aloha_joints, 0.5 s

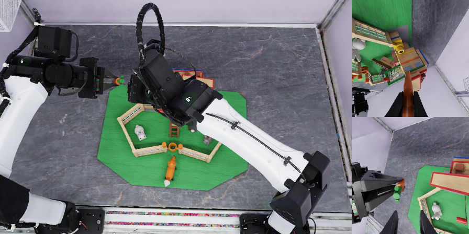R joints 51 105 101 -37 1 48, 329 98 257, 49 58 -65, 20 -80 -57, 29. L joints -7 91 85 -55 31 -95, 365 167 216, 33 -57 -75, 90 -4 42, 14. Camera -1 -28 863, 38 3 -93, 3 -100 -2
[-0.129, 1.594, 1.477, -0.963, 0.548, -1.653, 0.15, 0.890, 1.825, 1.768, -0.649, 0.010, 0.839, 0.32]

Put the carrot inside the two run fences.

[-0.129, 1.594, 1.476, -0.963, 0.548, -1.653, 0.00, 0.898, 1.841, 1.773, -0.604, 0.006, 0.842, 0.33]
